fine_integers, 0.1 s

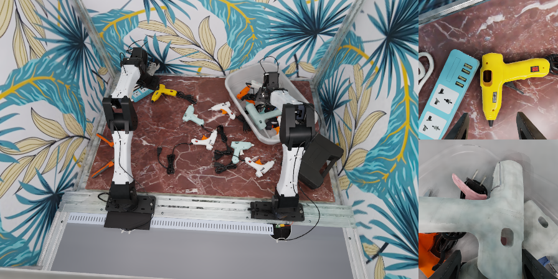R 560 -296 63, 61 -18 -78, -28 -96 0, 66. L 583 298 88, 37 -11 -92, -30 -95 -1, 50. Camera -188 -31 951, 48 2 -88, 5 -100 0
55956,-29632,6263,28438,-4095,10117,6555,58250,29780,8783,29911,-4674,6094,5017

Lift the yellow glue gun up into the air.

55650,-29250,5957,28675,-3887,9881,6700,58604,29354,3273,29954,-4704,5509,4910
